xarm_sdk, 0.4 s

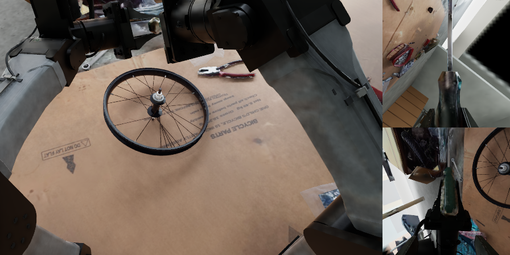R 360 29 416, 69 42 -58, -57 -17 -80, 62. L 449 64 339, 49 -84 -20, 60 16 79, 29. Camera -1 -5 697, 50 -1 -87, -1 -100 1
right.set_servo_cartesian([360.2, 28.7, 416.2, -126.0, 6.9, -63.7])
right.set_gripper_position(573)
left.set_servo_cartesian([449.4, 64.3, 339.4, 104.6, 35.7, 39.0])
left.set_gripper_position(268)

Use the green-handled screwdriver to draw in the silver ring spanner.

right.set_servo_cartesian([360.3, 27.1, 416.0, -126.0, 6.7, -64.1])
right.set_gripper_position(569)
left.set_servo_cartesian([450.3, 63.7, 347.9, 104.0, 34.8, 38.6])
left.set_gripper_position(0)
